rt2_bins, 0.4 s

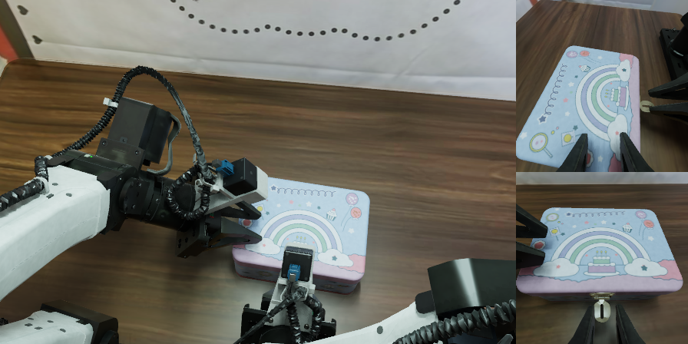R 114 -29 76, 84 -9 -54, -8 -100 5, 20. L 182 33 101, 7 -84 -53, -99 -11 5, 29. Camera -76 -3 708, 49 5 -87, 11 -99 0

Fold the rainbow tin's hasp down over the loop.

0 128 129 105 129 129 129 231 127 129 117 128 128 128 174
